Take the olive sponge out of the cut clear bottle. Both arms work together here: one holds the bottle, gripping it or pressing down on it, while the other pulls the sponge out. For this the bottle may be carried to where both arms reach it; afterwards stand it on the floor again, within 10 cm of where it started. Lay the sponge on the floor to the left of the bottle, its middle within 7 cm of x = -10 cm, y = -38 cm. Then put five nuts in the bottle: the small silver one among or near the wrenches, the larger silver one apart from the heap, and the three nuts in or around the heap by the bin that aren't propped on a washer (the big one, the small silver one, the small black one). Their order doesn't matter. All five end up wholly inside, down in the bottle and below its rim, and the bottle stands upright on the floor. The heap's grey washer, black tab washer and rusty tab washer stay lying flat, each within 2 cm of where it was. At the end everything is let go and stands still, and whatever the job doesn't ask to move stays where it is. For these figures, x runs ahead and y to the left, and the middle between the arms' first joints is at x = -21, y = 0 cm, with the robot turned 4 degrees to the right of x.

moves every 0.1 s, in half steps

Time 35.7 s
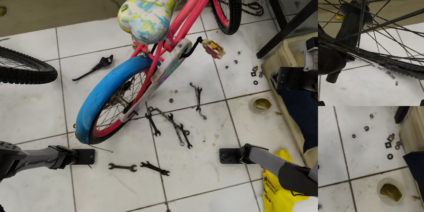C577 R606644310501588548600499500092 L327642308496554584600504502092

R503508499497492497500 L523518493503508499460
R505516497493486496500 L549534486504516499460
R506522496489478494500 L571546483506522500460
R506522496489482494500 L561512486511520506460
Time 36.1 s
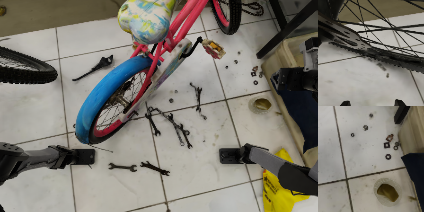C577 R607644311502588548600496504092 L332653306503558582600498498034

R502528492487478496500 L564494490520524511460
R499532489484476497500 L571494490523526512476
R502534488482472496500 L585514484523528507493
R498530487484476499500 L565502488519522506500
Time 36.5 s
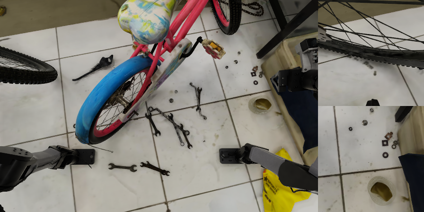C577 R608647311502590544599492513092 L342658303511554583599498488000

R496532486484476499500 L564498490523522507500
R495532484484474499500 L569500489525522508500
R497536482482472498500 L588512483526524504500
R497532484483476501500 L567498488523520506500
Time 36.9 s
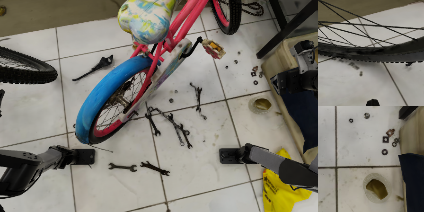C577 R609650310501592540597489523092 L352663301518550585598499480000

R497532484483476501500 L566494490525520506500
R495532484483474501500 L573496490525520506500
R495536482481472500500 L589508485527522502500
R495532484482476503500 L571496490524518504500
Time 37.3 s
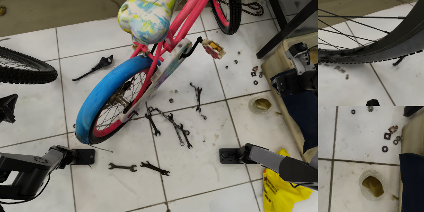C577 R610653310500593536593487533092 L362668298523545586596501474000

R495532482480476502500 L572490492526520504500
R495532482481474500500 L578488492526522504500
R496534480479472499500 L599494488528524503500
R496530480483478501500 L578488492525520502500
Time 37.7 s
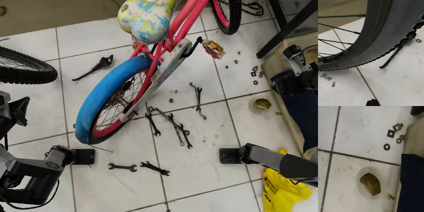C577 R611655310499595531589486544092 L373670296529539587594506466000

R499532479481478500500 L580478493523522501500
R499534477479476499500 L584470494521524501500
R501536477478474497500 L604470490521528501500
R501532477480480498500 L583474489518522497500
